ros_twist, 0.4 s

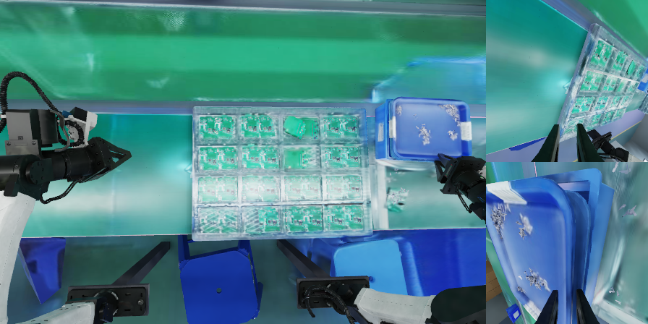R 368 -595 103, 60 -4 -80, -80 3 -60, 18. L 373 229 168, 20 -54 -82, 30 -76 57, 17. Camera 295 -2 816, 10 -7 -99, -1 -100 7

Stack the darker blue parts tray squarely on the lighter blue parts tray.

right_twist: {linear: {x: -0.020, y: -0.001, z: 0.144}, angular: {x: -0.01, y: 0.00, z: 0.00}}
right_gripper: {position: 0.018}
left_twist: {linear: {x: 0.000, y: 0.000, z: 0.000}, angular: {x: 0.00, y: 0.00, z: 0.00}}
left_gripper: {position: 0.018}
